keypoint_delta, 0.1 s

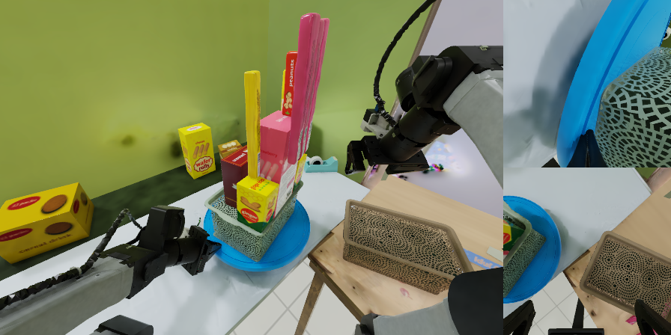R 269 250 358, -1 89 46, 100 1 0, 93. L -103 479 320, 56 63 53, 31 -76 58, 2. Camera 554, -1 55 83, 100 1 0

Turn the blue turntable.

R500500500 L481509514516505477510510470
